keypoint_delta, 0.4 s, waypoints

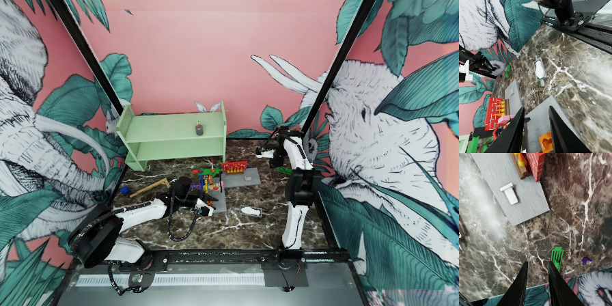R 252 761 543, -12 99 8, 29 -4 96, 27. L -54 775 320, 89 45 6, -26 63 -73, 35. Camera 891, 2 77 63, 100 -2 0

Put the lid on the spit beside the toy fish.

R564510532492497508490498500 L500500500499502497501497504
